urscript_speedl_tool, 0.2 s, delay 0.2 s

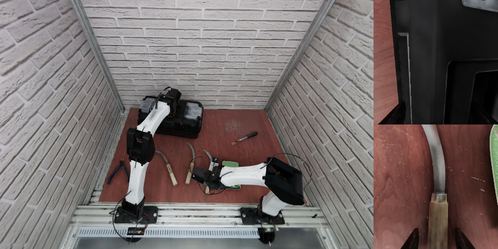R 146 852 308, 8 90 42, 97 3 -23, 44. L -101 707 633, -15 90 42, 10 -41 91, 78. Camera 878, 1 77 64, 100 -2 0

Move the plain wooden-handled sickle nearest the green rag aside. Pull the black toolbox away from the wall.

speedl(in_tool([0.105, 0.026, -0.083, -0.06, -0.02, 0.17]), a=5) # right
rq_move(132) # right
speedl(in_tool([-0.083, -0.014, -0.018, 0.00, -0.03, 0.06]), a=5) # left
rq_move(131) # left
